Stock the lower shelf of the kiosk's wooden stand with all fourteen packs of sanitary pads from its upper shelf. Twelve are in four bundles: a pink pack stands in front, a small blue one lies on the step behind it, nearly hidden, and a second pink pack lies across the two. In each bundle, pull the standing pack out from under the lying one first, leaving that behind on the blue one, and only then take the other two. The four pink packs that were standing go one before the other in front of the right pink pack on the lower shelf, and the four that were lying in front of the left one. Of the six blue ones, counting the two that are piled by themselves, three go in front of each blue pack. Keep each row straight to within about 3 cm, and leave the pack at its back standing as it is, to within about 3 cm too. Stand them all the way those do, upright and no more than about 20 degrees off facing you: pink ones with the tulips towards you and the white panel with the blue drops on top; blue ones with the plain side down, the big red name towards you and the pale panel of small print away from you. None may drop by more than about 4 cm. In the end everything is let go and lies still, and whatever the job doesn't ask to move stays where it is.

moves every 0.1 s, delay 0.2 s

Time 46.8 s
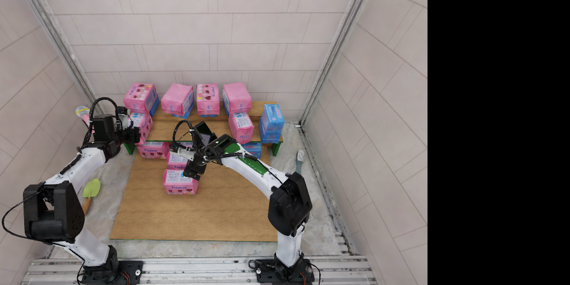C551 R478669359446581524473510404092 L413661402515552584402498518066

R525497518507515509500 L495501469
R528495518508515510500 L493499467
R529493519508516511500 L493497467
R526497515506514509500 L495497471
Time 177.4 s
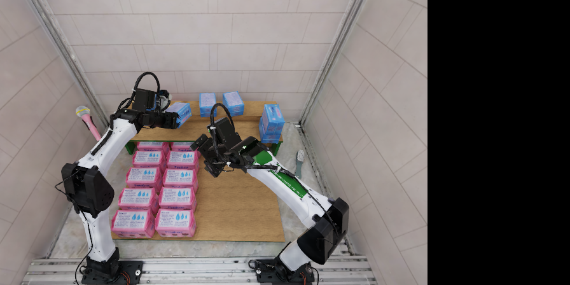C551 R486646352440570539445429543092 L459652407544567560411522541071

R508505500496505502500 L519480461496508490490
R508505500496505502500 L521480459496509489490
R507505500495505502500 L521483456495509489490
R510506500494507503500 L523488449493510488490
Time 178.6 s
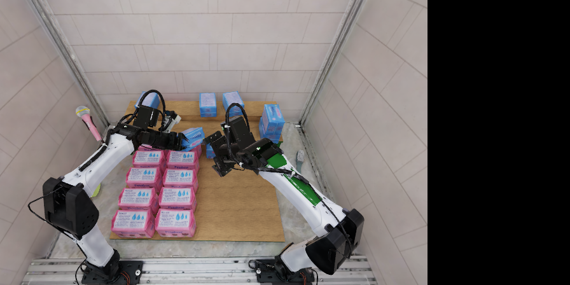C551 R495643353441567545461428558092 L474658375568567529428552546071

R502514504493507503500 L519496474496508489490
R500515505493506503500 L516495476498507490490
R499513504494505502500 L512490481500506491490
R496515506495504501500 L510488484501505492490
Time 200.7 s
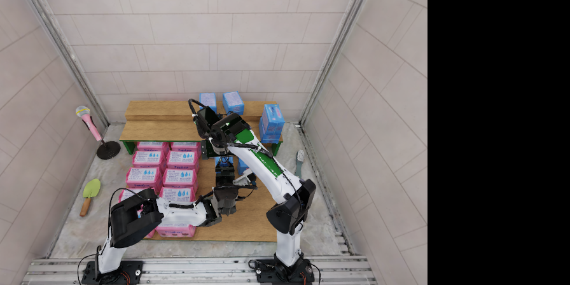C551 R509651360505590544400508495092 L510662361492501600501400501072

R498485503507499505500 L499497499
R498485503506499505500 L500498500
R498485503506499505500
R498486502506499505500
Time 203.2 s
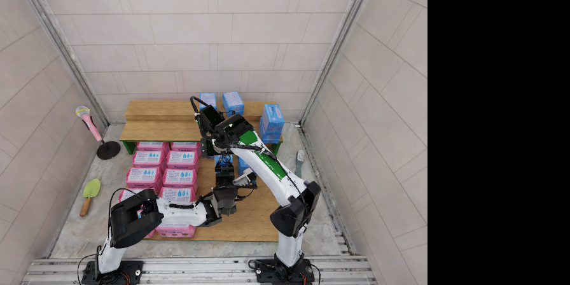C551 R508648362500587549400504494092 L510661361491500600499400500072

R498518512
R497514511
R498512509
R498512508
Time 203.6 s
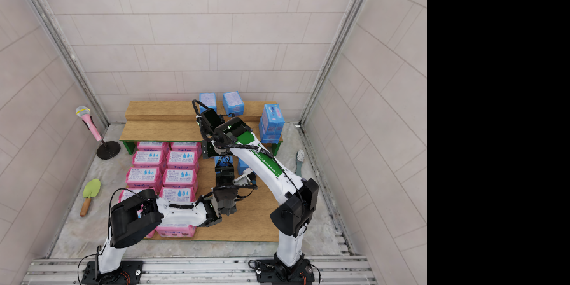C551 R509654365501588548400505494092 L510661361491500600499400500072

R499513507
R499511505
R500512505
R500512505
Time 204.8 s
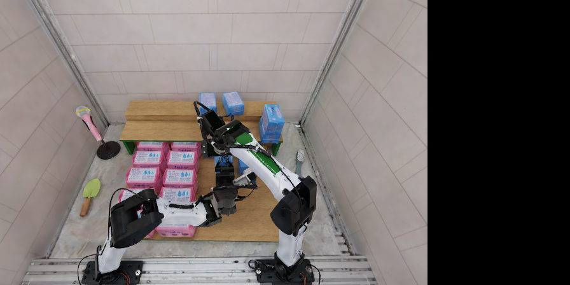C551 R508659368500587549400504494092 L510661361491500600500400500072

hold
hold
hold
R501500500500500500460
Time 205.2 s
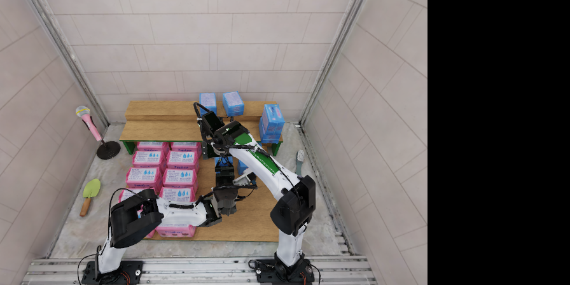C551 R508660368501588548400504493092 L510661361491500600500400500072

R501500500500500500460
R500500500500500500460
R499499498500499500460 L502499499
R499499498500499500460 L502499499
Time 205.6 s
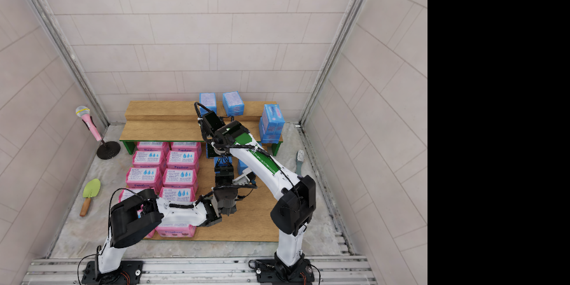C551 R509660368501587549400504494058 L509662361490501599501400501072

R500499499500499500460 L502499499
R500499499500499500460 L502499499
L502499499
L502499499
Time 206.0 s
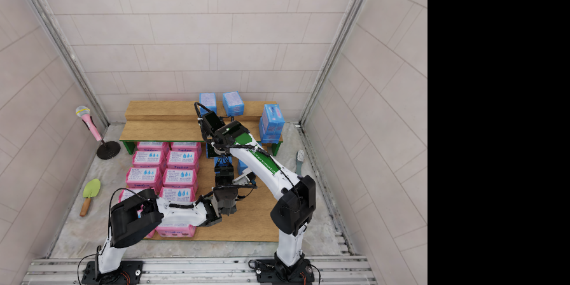C551 R509660369501587549400504494057 L509662361490501599501400501072

L502499499
L502499499
L502499499
L501499499
L501499499
L501499499
L501499499
L501498499
hold
hold
R500498499
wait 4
L500499500500501500522
L500499500500500500522
L500499500500500500519
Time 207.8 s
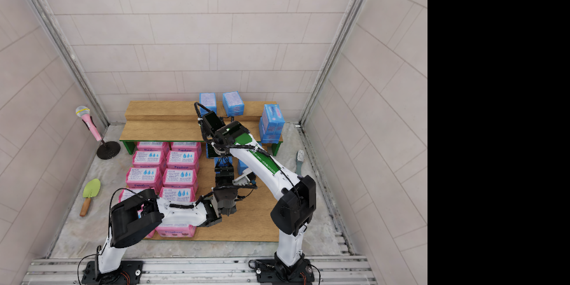C551 R509660368501587549400505494057 L510662361491500600500400500073

R501498501501503501490 L494500501500497502500
R502498502501504501490 L491501503499496502500
R502498502501503501490 L491501503499496502500
R501498502501503501490 L492501500499496502500
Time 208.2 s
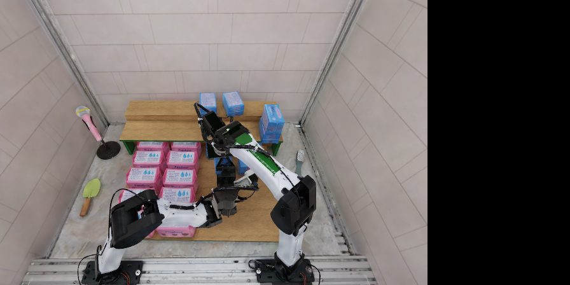C551 R508661368500588548401505491057 L512661360495500600498400500092

R501498502501503501490 L494501496500496502500
R501498502501503501490 L496501485500497502500
R501498502 L497501475500497502500
R501498503501499500490 L499501464499499501500
R500498503501497499490 L500500459
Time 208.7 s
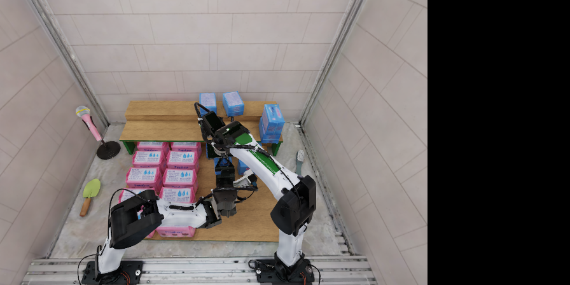C551 R508661368500588548400504493057 L511662358493500600499400500092

R498498505500491499490 L490500462499500495500
R496498507500486499490 L481502466498501491500
R494499509499481500490 L468501476496501488500
R491500510499477501490 L460499484495502486500
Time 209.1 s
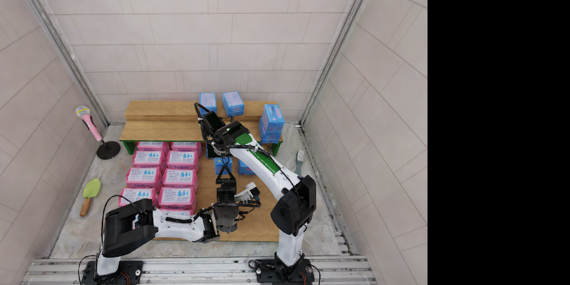C551 R509661368500588547401505491057 L511661345497501600497400501092

R489500508499479501490 L466501491496501489500
R487500506499478501490 L468502501495502490500
R486501505499477501490 L470504510494503491500
R487502505499477501490 L469503513493504492500
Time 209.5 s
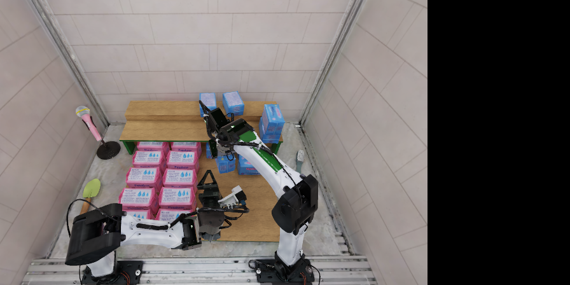C551 R509661370493589545403505475057 L499657340499504600482402504092

R488502505499478501490 L467498520493504491500
R488502505499478502490 L471496522492505491500
R488502504499477502490 L472499525491506492500
R489503504499481502490 L483504518492506495500
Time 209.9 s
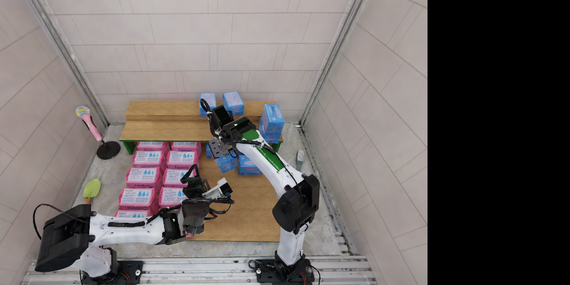C551 R508660370486590542409505458057 L487653344502508600469405508092

R489504503498481501490 L484508519492506496500
R488506503498480501490 L483510521491506495500
R488508502497479501490 L477508526490506493500
R490513501496483501490 L482506520491504495500
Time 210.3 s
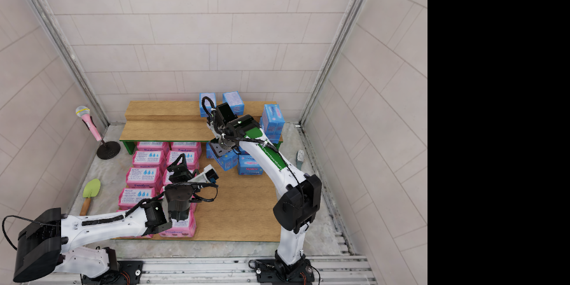C551 R508658371479589540417505445057 L479649351506512599458410514092

R490516501496482501490 L485505520491505494500
R489518502496481501490 L486507523490506494500
R489520502496479501490 L481502530490505491500
R489519503496482501490 L486497523493504492500
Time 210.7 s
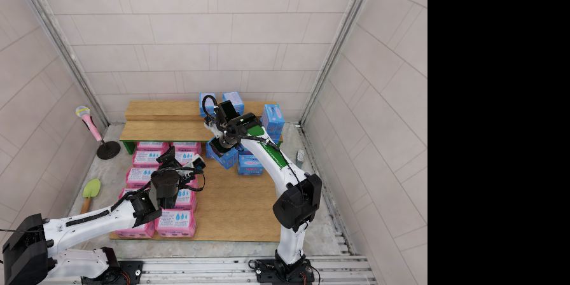C551 R507658371474589537425505434057 L470648359509518598451415520092

R488519503496481501490 L490493522493505490500
R487519503497479502490 L489494524492506490500
R487519502497478502490 L484494527492505490500
R489518500497474502490 L482494528492504490500
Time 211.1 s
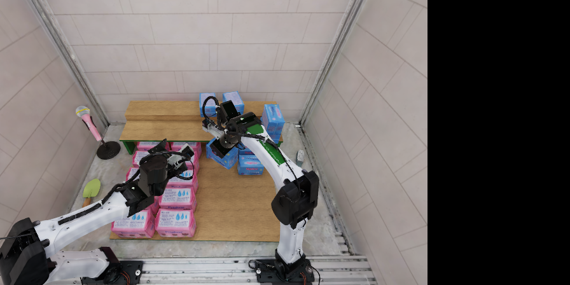C551 R507661372469590531435504424057 L463648367512524596444421526092

R489515498497471502490 L486497525492506490500
R491507493498469503490 L491500520493506492500
R493501488498468503490 L495504516493505494500
R493504487497470503490 L503509510493505497500
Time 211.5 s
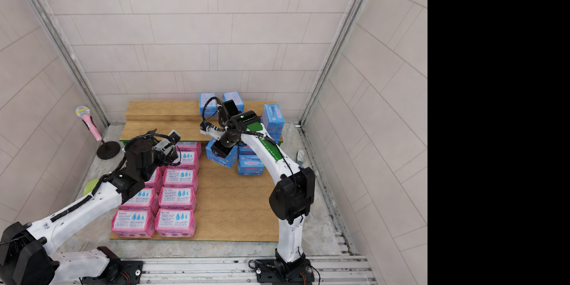C551 R506664373464590524452505412057 L453643376515526595436429529092

R492511490496473503490 L506509507494504499500
R490531496494475503490 L505508506496503500500
R489546501492477504490 L503507506497501500500
R488554506492481505490 L502506507
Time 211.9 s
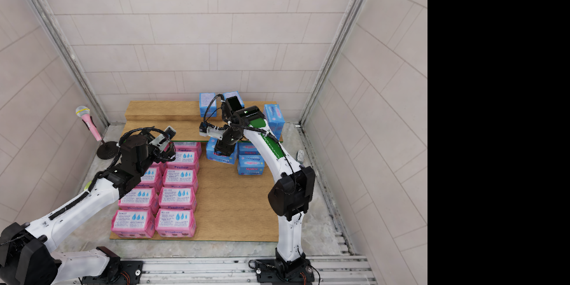C551 R506661372459589517474507404057 L453643377519529594434433534092

R488557507493484506490 L501506507
R487555507494486506490 L501505506
R487551507495488507490 L500502503
R488546507495490507490
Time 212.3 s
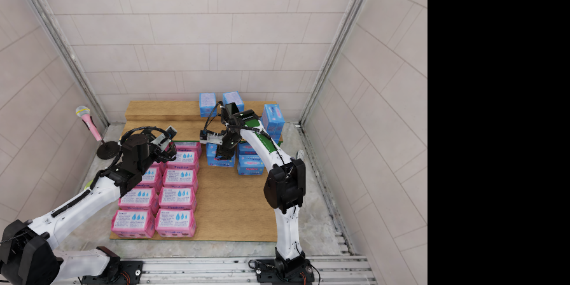C551 R505674375457590507488502401057 L453645378520531593434434536092

R490542504495492506490
R491533501495494506490
R492530499495495505490
R493528498495496505490
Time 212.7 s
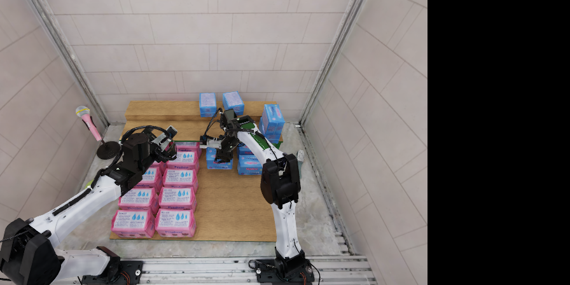C551 R504685378455589503494501400057 L453645379520531593434434536092

R494529497494496505490
R495530496494496504490
R495529496494496504490
R494526495494496504490
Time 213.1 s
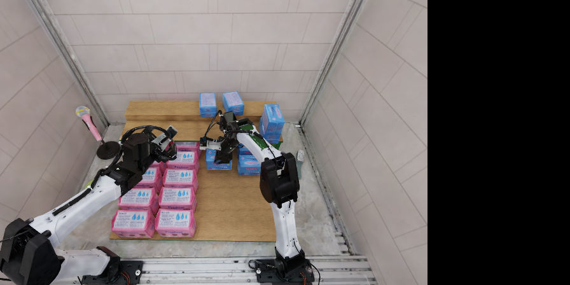C551 R504688380454589504495502400057 L453645379520531593434434536092

R494525495494497504490
R495526494493497504490
R495526494493497504490
R495524493493497504490
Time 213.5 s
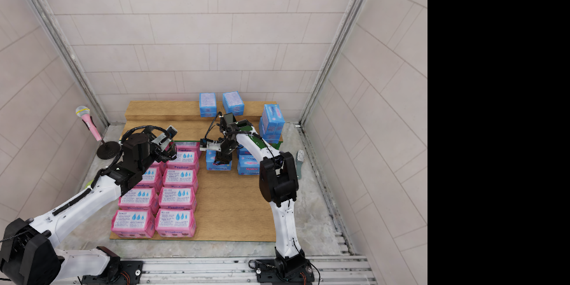C551 R503691381454589504496503400057 L453645379520531593434434536092

R495521492493497504490
R496519491493497504490
R496518491493497504490
R496518491493497503490
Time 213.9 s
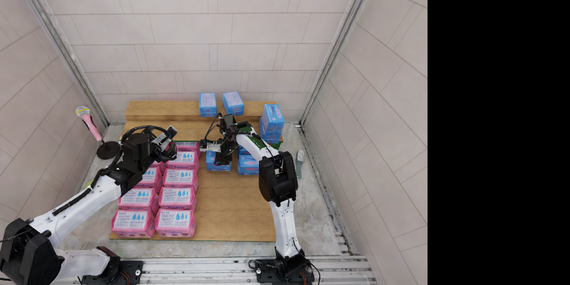C551 R503693381454588504496503400057 L453645379520531593434434536092

R496516492494497503490
R497510494496498502490
R498503496498499502490
R499498499
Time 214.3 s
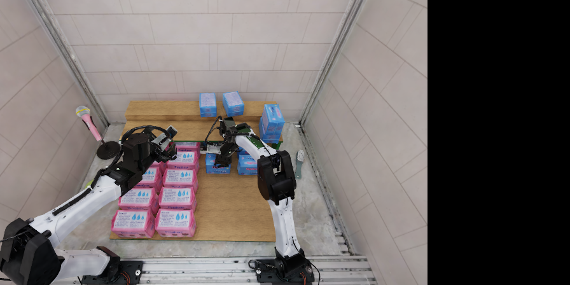C551 R503697379452588499497498400057 L453645379520531593434434536092

R499499499
hold
hold
R499499499500500500518
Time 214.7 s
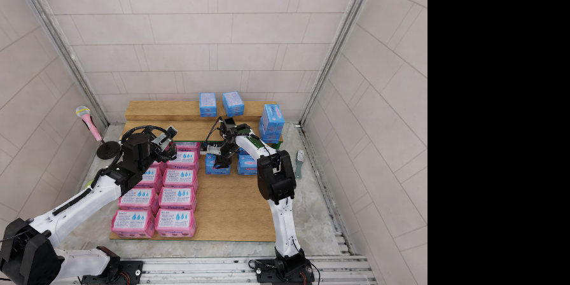C551 R503698379451587498498497400057 L453645379520531593434434536092

R500499499500500500518
R500499499500500500516
hold
hold
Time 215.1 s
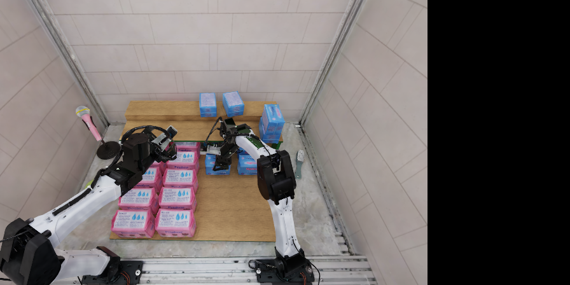C551 R502698379450587497498496400073 L453645379520531593434434536092

R501499501
R501496501
R501494501
R501483501
R501472502
R501459501
R501454499501502499500
R501459492501507499500
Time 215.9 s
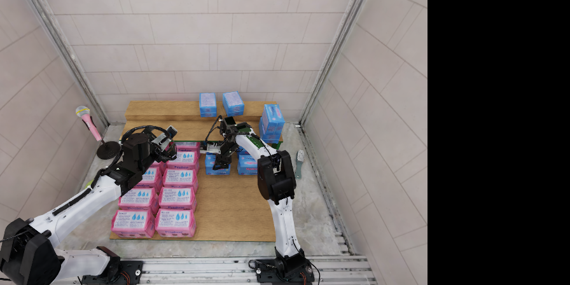C551 R502696379450586497498496400073 L453645379520531593434434536092

R501463488502511499500
R497464490505517501500
R491463496508521502500
R486465508511525504500
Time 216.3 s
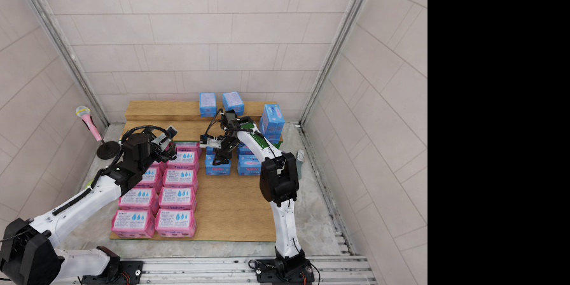C551 R502685378449586500494497400073 L453645379520531593434434536092

R485467519513527505500
R488471527513528507500
R491471532514529508500
R495471536515529509500
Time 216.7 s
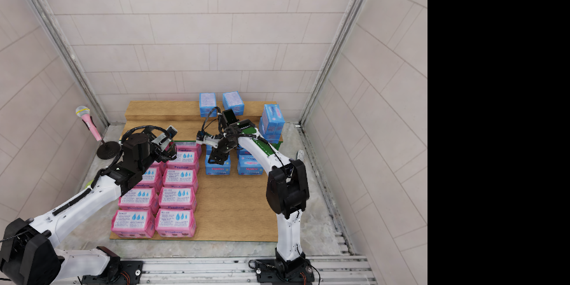C551 R498676376449584517473503404073 L453645379520531593434434536092

R498468539516529509500
R500466541517528510500
R501465542517528511500
R502465541518528512500
